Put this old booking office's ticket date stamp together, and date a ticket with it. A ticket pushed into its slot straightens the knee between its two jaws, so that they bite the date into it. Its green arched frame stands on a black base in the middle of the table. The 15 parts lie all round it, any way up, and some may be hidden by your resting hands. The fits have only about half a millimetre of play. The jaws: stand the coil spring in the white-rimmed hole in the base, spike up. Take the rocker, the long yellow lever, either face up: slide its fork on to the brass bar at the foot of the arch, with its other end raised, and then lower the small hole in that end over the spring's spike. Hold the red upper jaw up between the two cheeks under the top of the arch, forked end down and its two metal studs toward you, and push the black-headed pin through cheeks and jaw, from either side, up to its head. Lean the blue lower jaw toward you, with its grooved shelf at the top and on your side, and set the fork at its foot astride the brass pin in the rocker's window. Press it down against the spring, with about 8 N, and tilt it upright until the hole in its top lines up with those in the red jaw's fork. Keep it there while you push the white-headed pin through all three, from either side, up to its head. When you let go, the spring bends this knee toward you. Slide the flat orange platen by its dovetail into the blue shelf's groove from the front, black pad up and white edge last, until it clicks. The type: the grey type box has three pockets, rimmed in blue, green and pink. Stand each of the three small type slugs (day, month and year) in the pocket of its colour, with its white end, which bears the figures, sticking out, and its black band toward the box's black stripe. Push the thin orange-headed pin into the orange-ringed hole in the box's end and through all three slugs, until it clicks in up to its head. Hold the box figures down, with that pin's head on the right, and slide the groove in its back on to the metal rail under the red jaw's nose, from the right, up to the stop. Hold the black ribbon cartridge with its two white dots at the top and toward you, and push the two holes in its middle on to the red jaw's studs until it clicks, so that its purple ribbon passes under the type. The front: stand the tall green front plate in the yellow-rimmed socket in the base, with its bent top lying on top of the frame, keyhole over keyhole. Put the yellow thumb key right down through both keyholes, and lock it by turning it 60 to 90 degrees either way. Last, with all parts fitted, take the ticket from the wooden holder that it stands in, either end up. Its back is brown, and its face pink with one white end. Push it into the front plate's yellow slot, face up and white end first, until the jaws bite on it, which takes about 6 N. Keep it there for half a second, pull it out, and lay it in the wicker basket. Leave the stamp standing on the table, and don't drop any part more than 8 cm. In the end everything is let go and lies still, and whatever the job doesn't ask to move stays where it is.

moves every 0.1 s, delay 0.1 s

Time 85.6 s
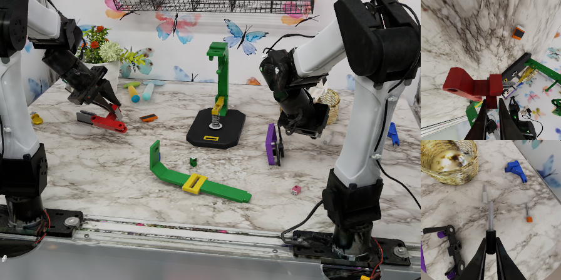C528 R560633506546573551582488444015 L442626523559578520552444564016

R491483518504478478490 L521494503522522498490
R490482519505478478490 L521494503523522498490
R488481520505479479490 L522494503523522498490
R488481520506479479490 L523493503524522498490
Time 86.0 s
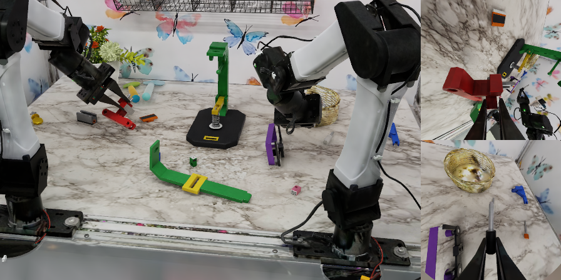C528 R556628511546563563589473462015 L448623524564574521562434542016

R486480521506478480490 L524493504524522498490
R485480521506478480490 L524493504524522498490
R484479522506478480490 L525494504525522498490
R483478523507477480490 L525495505525522498490
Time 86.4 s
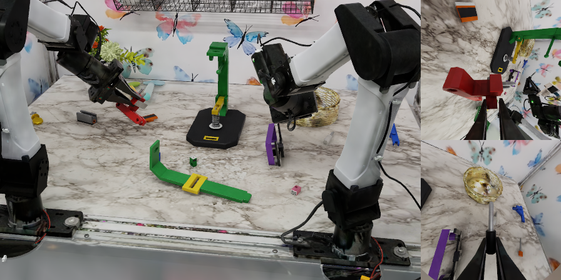C528 R553623517542552574589458480015 L455621524570568521566427516016

R483480522507477480490 L525497505524522498490
R482480523506477481490 L525499505524522498490
R481480523507476481490 L526501506524522498490
R480480524507476481490 L526500506524522498490
